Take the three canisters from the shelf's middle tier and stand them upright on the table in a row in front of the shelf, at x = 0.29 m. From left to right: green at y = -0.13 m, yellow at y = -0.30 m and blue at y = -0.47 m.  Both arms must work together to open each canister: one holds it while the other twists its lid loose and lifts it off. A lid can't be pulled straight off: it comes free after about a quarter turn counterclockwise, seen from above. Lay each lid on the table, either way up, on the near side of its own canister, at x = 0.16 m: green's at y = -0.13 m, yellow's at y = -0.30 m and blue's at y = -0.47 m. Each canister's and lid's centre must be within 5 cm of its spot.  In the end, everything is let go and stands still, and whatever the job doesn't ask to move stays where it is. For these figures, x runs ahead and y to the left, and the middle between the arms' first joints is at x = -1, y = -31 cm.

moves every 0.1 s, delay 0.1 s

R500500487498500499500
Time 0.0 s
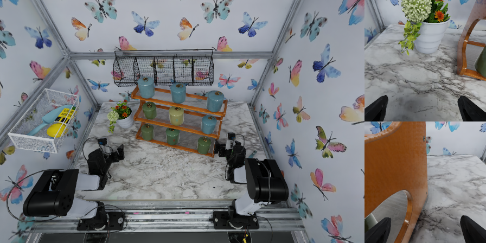C550 R559698379490529595600503509089 L405700370496534594600494506090

R499501474496500498500
R497497462495500497500
R495493458496500497500
R496497467496500497500
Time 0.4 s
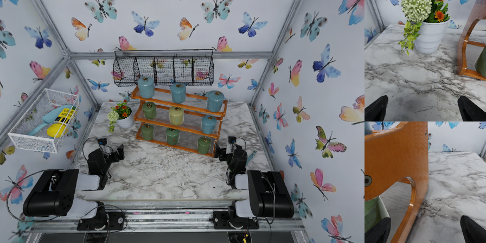C550 R558695370491530595600502509089 L405700370496534594600494506090

R490499467495500498500
R487499467494500498500
R484494463495500499500
R480493469496502500500
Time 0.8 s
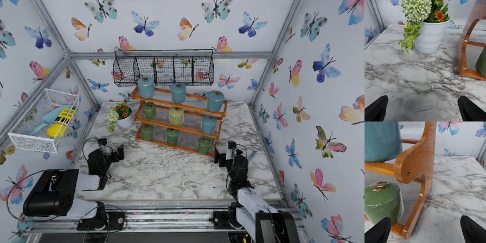C550 R554689361489528595599500511089 L405700370496534594600494506090

R474501474492503500500
R474507481490504500500
R477501494493507499500
R478489507499509500500
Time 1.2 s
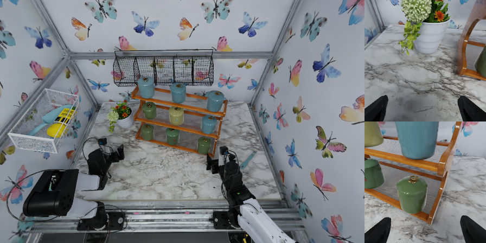C550 R542688353484531594598499517089 L405700370496534594600494506090

R472485516502509501500
R482481515505509503500
R480472517509508506500
R475466519511507507500
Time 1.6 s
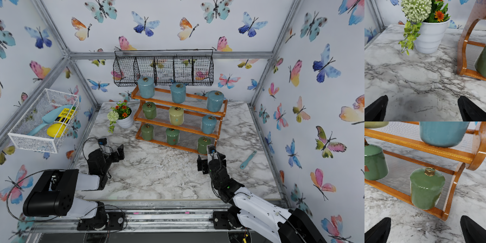C550 R533692354488540591599494516089 L405700370496534594600494506090

R462467521510505507500
R471472517508504506500
R473474516508505507500
R470472516508505507500
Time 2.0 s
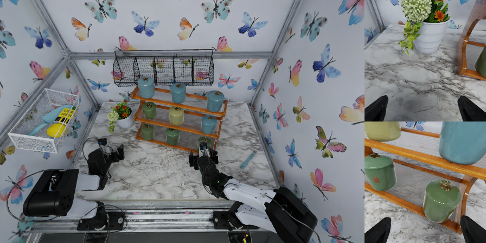C550 R523688359489536593599494513089 L405700370496534594600494506090

R459475518507503506500
R470477514506503506500
R472478514506504506500
R469479514505504506500
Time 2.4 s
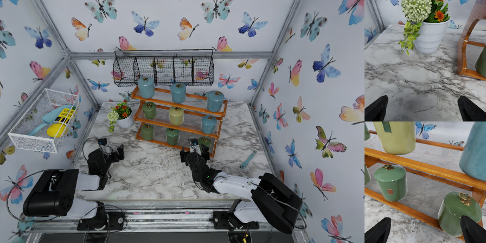C550 R513686362489534593599495514089 L405700370496534594600494506090

R458480517505503505500
R469482512504502505500
R471482512504503505500
R469483512504503504500
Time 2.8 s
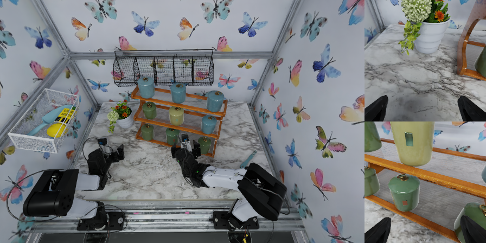C550 R502683366489532594599496513089 L405700370496534594600494506090

R458484515504502503500
R469488510503501502500
R471489510502502502500
R470489511502502502500
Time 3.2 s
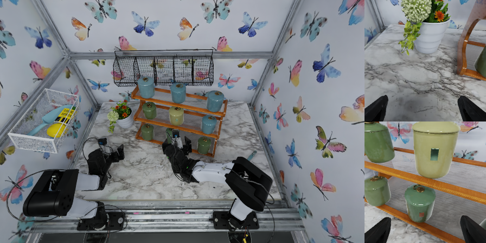C550 R491680370488529595599497513089 L405700370496534594600494506090

R459488514502502502500
R469491509
R470492508
R469492509
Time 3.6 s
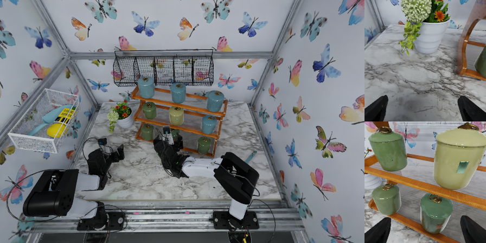C550 R480677374488528595599498513089 L405700370496534594600494506090

R460491512
R470494508501501500500
R471495507
R469495509
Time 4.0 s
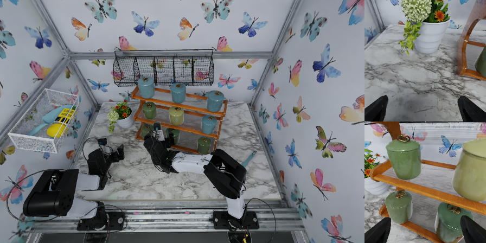C550 R470675378487527595599499513089 L405700370496534594600494506090

R460492512501501500500
R461494514501502500500
R469497515501503499500
R476499516501504499500
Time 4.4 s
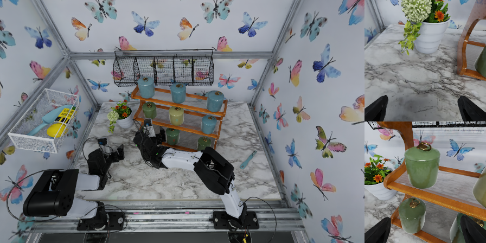C550 R457673383487526596599500513089 L405700370496534594600494506090

R485501510500504499500
R492501511500504499500
R496501512500505499500
R497501514500505499500
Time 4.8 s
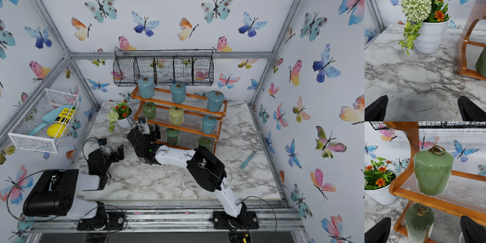C550 R452673386489526596599499511089 L405700370496534594600494506090

R498502513500505499500
R501503513500505499500
R503502514500506500500
R504502514500506500500
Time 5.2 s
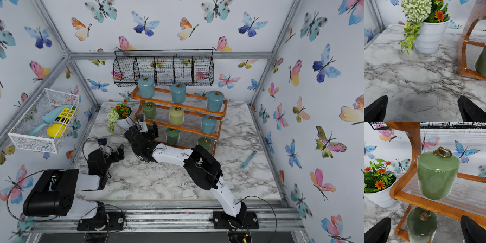C550 R451673389491526596600498510089 L405700370496534594600494506090

R504502514501505500500
R504502511501505500500
R503502508501504500500
R502500506501503500500
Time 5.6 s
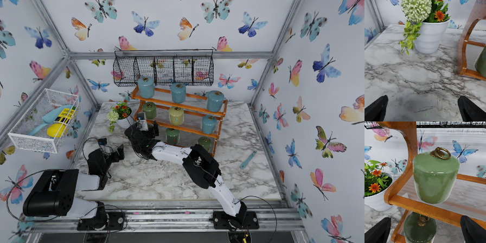C550 R452674392494526596600498507089 L405700370496534594600494506090

R501498504
R501498504
R502498504
R502499504
R502499504
R502499504
R502499504
R502499504
R501499504
R501500503
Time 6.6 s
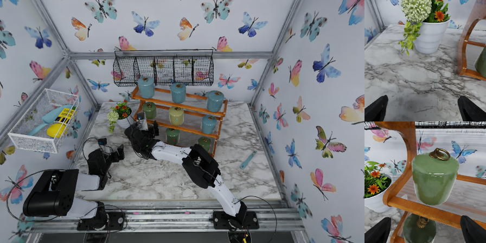C550 R452674392495525597600498506089 L405700370496534594600494506090

hold
hold
hold
R502500507500503500500
R504500515501505500500
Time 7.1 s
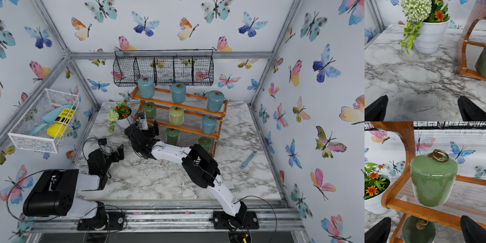C550 R452674393496525597600498505089 L405700370496534594600494506090

R505500523501506501500
R508502526501507500500
R507503526501506499500
R505503523500505499500
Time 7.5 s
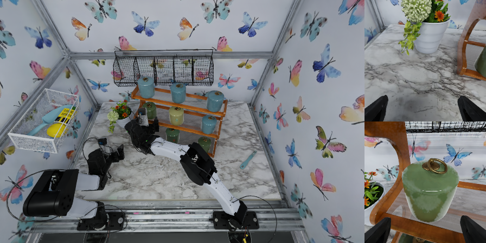C550 R453673402503523597600499497089 L405700370496534594600494506090

R503502516500504499500
R502502512500503499500
R501502510
R501503509500502499500
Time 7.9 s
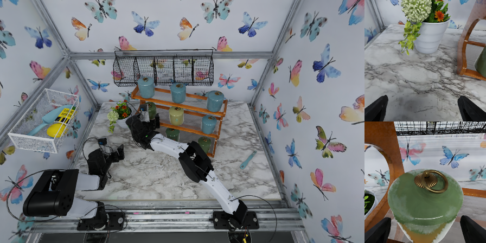C550 R454673406506522597600499494089 L405700370496534594600494506090

R501503509
R502504507
R501503507499501498500
R501502507
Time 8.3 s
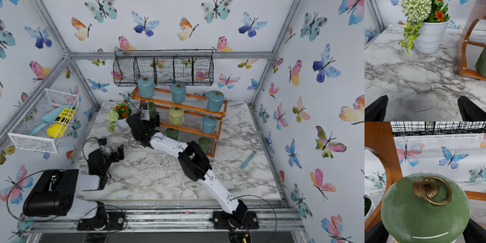C550 R454674409508522597600500492089 L405700370496534594600494506090

R500502507500501499500
R501503504
R501504502
R500503500
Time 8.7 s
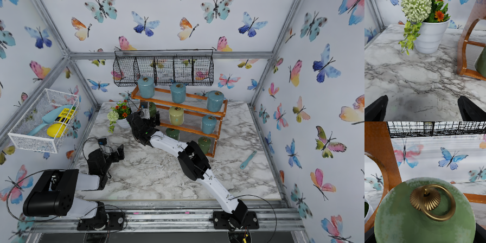C550 R455674411509522597600500490089 L405700370496534594600494506090

R500502500
R500502500
R500502500
R500502500
R500502500
R500502500
R500502500
R500502500
R500502500
hold
R500502500499500499460
R500502500499500499460
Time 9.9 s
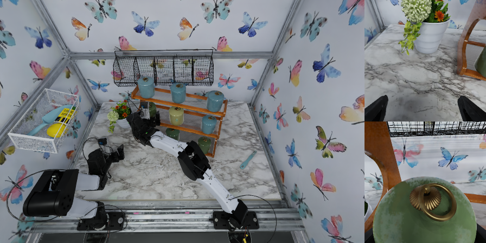C550 R455674411509522597600499491082 L405700370496534594600494506090

R500501500500500499460
R500501500500500499460
R500501500500500499460
hold
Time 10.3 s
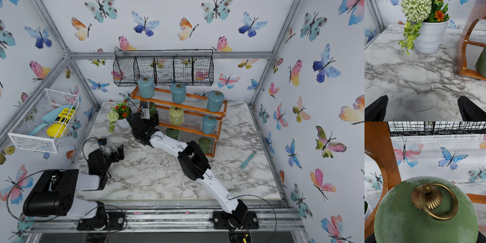C550 R455674411509522597600499491075 L405700370496534594600494506090

R500489498503500499490
R499477495507500499490
R499467488509499499490
R499457481511498501490
R500455468509495502490 L505497497500504501500
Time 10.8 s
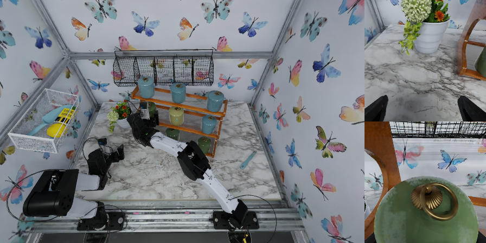C550 R455673411510518598599495491075 L405700370496534594600494506090

R499452456507491504490 L510494495499508501500
R496452456506491506490 L511493494499509502500
R492456451505487507490 L517490492499513502500
R491458450504484509490 L521492490498515503500
